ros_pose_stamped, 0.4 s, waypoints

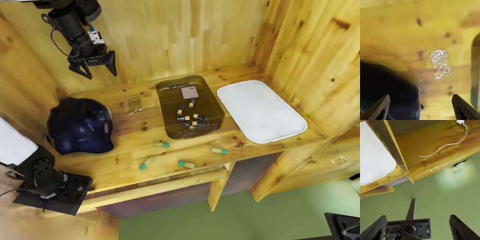R 150 -445 285, 52 -6 -85, -5 -100 4, 85. L 331 359 170, 18 4 -98, 24 -97 0, 85. Camera -77 -5 439, 64 17 -75, 17 -98 -7
right_pose: {position: {x: 0.1499, y: -0.4446, z: 0.2848}, orientation: {x: 0.962, y: -0.019, z: 0.269, w: 0.027}}
right_gripper: {position: 0.0853}
left_pose: {position: {x: 0.3308, y: 0.3588, z: 0.1695}, orientation: {x: -0.989, y: -0.119, z: -0.090, w: 0.009}}
left_gripper: {position: 0.0853}

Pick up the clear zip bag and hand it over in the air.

right_pose: {position: {x: 0.0996, y: -0.3744, z: 0.2325}, orientation: {x: 0.960, y: 0.096, z: 0.260, w: -0.031}}
right_gripper: {position: 0.0850}
left_pose: {position: {x: 0.3687, y: 0.3176, z: 0.0783}, orientation: {x: -0.973, y: -0.233, z: -0.004, w: 0.001}}
left_gripper: {position: 0.0841}
